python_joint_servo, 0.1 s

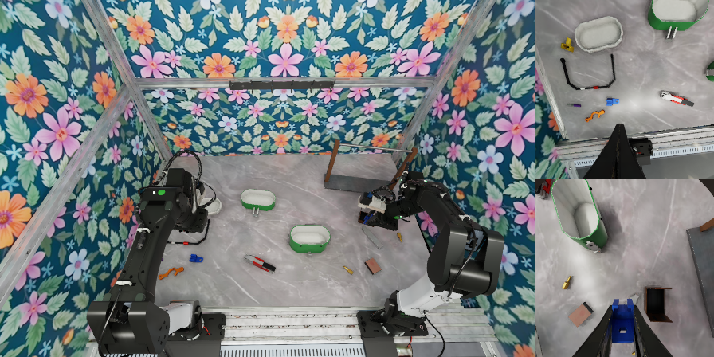R joints -15 92 67 -61 -31 -83, 304 -293 123, 17 48 -86, 94 -34 -1, 24. L joints 0 73 73 -75 3 9, 252 294 205, 25 -5 -97, -17 -99 0, 0. Camera -114 71 888, 63 0 -78, -2 -100 -1
right.servo_j([-0.254, 1.605, 1.166, -1.067, -0.547, -1.455])
right.gripper.move(0.024)
left.servo_j([-0.005, 1.276, 1.266, -1.301, 0.049, 0.150])
left.gripper.move(0.000)

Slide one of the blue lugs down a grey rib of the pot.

right.servo_j([-0.122, 1.526, 1.104, -1.053, -0.533, -1.412])
right.gripper.move(0.000)
